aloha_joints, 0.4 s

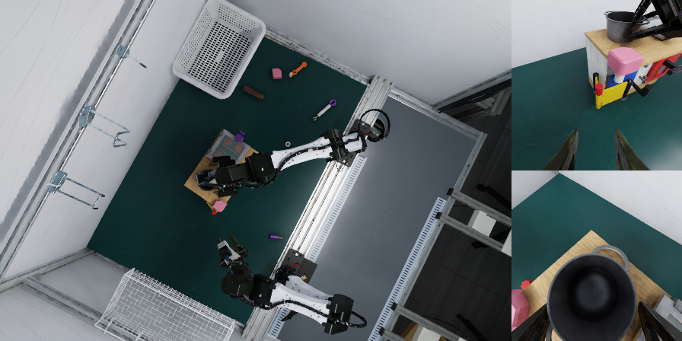R joints 44 126 128 -51 4 5, 424 88 222, 54 40 -74, 59 -80 0, 91. L joints 13 52 32 -15 40 22, 291 263 184, 77 -48 -43, -54 -84 -1, 40. Camera 286 43 1378, 2 -4 -100, -89 -46 0
[0.233, 0.907, 0.562, -0.261, 0.702, 0.381, 0.43, 0.764, 2.199, 2.234, -0.887, 0.077, 0.088, 0.99]

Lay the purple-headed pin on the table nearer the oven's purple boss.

[0.233, 0.907, 0.562, -0.261, 0.702, 0.381, 0.44, 0.861, 2.045, 2.160, -0.991, 0.172, 0.234, 0.41]
